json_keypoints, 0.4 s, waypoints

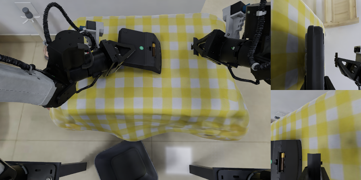R 360 -171 77, 56 46 -69, -3 -82 -57, 18. L 347 26 65, 54 -78 -33, 1 -38 92, 20. Camera 64 -8 544, 33 3 -94, 3 -100 -2
{"right": {"points": [292.3, -225.8, 159.5, 360.3, -155.3, 87.7, 359.2, -186.3, 66.2]}, "left": {"points": [282.8, 119.3, 104.6, 347.3, 18.3, 83.4, 346.8, 33.8, 46.3]}}

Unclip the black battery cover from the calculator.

{"right": {"points": [279.4, -247.3, 128.7, 341.2, -181.5, 49.0, 341.5, -198.2, 37.9]}, "left": {"points": [271.6, 127.6, 84.4, 335.0, 31.7, 48.7, 334.0, 39.8, 30.4]}}
